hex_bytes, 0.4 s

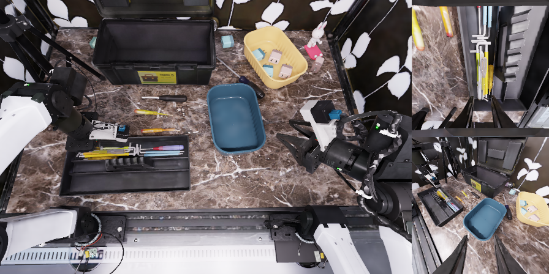R 198 455 200, -63 46 63, 70 -1 72, 44. L -292 608 227, 0 100 3, 3 3 -100, 29. Camera 700, 3 93 38, 100 -3 0

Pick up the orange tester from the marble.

81A7FD7F58018127F88739D56B379E8097FA7E0AD6
